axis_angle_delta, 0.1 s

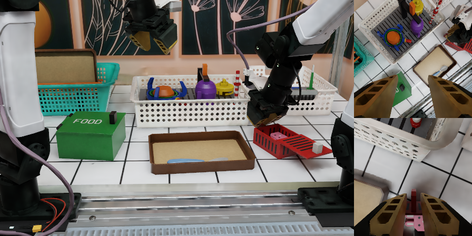R 297 -199 42, 39 17 -91, 39 -92 0, 24. L 292 62 236, 32 -27 -91, -64 -77 0, 53. Camera -572 51 403, 93 -4 -37, -4 -100 0

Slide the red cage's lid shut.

right position: 0.4 0.1 -0.4; rotation: 0.57 -0.26 -0.78 0.3; gripper: 2.5
left position: 0.0 0.0 0.0; rotation: -0.51 -0.60 -0.62 0.2; gripper: 5.2
